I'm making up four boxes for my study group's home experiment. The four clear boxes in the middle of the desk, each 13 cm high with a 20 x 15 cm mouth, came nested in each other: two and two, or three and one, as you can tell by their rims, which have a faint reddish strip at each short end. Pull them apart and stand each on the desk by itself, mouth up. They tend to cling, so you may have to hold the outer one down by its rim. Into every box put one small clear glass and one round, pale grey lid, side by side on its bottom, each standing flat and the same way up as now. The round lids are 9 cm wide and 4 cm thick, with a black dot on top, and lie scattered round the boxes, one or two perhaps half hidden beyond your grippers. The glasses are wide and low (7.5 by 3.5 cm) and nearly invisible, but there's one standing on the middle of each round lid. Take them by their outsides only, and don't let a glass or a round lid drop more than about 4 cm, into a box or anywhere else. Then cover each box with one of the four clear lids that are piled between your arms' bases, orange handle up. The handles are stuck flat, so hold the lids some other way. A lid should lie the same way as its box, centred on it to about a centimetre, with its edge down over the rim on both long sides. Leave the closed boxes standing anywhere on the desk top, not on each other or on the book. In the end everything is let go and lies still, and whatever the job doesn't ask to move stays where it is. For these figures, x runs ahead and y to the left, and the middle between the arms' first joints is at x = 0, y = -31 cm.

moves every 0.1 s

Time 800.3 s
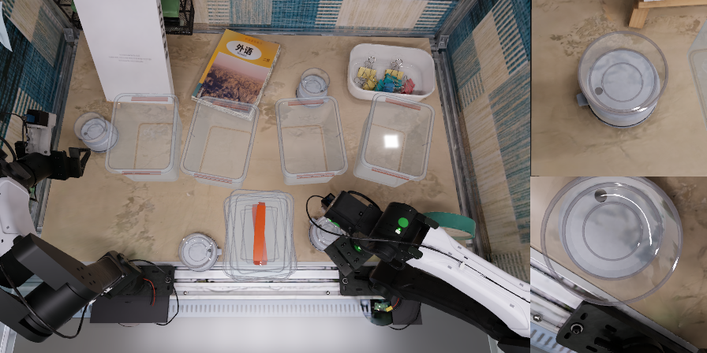C573 R551692267501600498578501562087 L388688319507573568600499490088

L498501514503506502500
L499500516503505501500
L499499517502504500500
L499499516502504501500
L498499515502503501500
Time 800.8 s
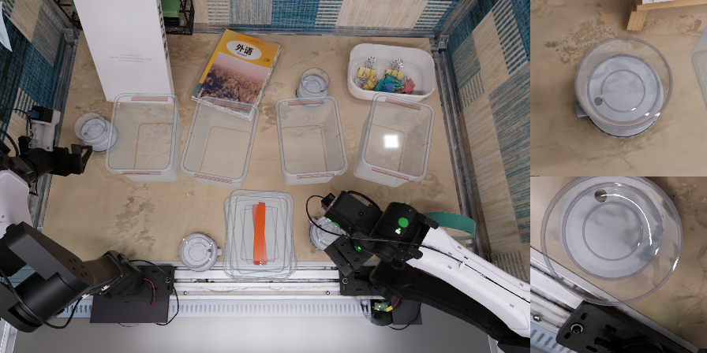C573 R551692267501600498578501562087 L388690322509573567599500486088

L498500514
L498500512
L497498510
L497497508
L497497507
